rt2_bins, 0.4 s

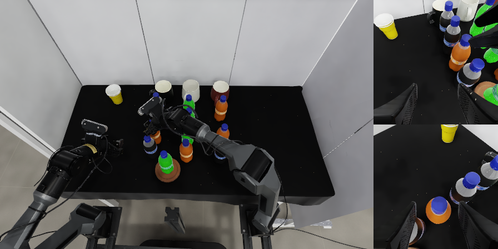R 336 103 195, 45 54 -71, 77 -64 0, 52. L 236 229 224, 68 -22 -70, -31 -95 0, 51. Camera -126 -47 912, 52 2 -85, 0 -100 -2

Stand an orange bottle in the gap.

0 128 128 127 128 128 128 119 128 128 128 128 128 128 120
